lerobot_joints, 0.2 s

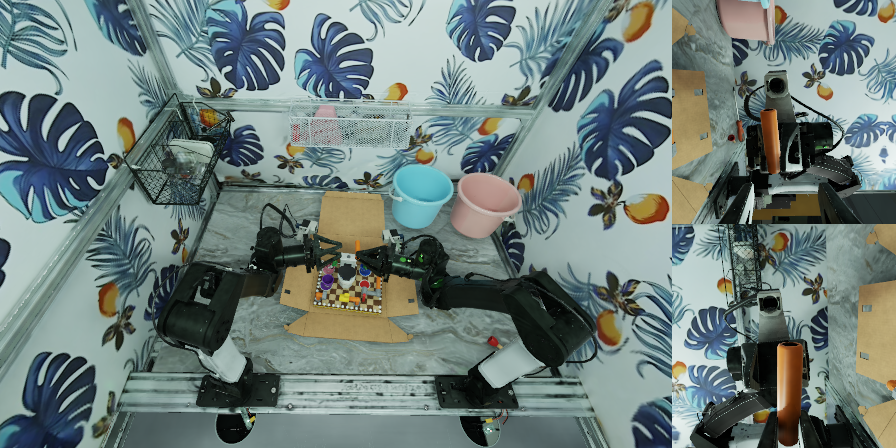R joints 30 91 34 53 -42 89, 296 -4 207, 29 96 -5, -6 -4 -100, 14. L joints -9 93 34 60 65 -89, 306 64 218, 17 -99 -1, 1 -1 100, 43. Camera -135 84 854, 64 -2 -76, 0 -100 3
{"right_j1.pos": 30.1, "right_j2.pos": 91.4, "right_j3.pos": 34.4, "right_j4.pos": 53.2, "right_j5.pos": -42.4, "right_j6.pos": 89.2, "right_grip.pos": 15, "left_j1.pos": -8.8, "left_j2.pos": 93.2, "left_j3.pos": 34.3, "left_j4.pos": 59.9, "left_j5.pos": 65.1, "left_j6.pos": -89.3, "left_grip.pos": 46}

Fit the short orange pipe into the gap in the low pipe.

{"right_j1.pos": 30.2, "right_j2.pos": 91.8, "right_j3.pos": 35.3, "right_j4.pos": 55.0, "right_j5.pos": -43.5, "right_j6.pos": 89.2, "right_grip.pos": 9, "left_j1.pos": -8.8, "left_j2.pos": 93.2, "left_j3.pos": 34.3, "left_j4.pos": 59.9, "left_j5.pos": 65.1, "left_j6.pos": -89.3, "left_grip.pos": 47}
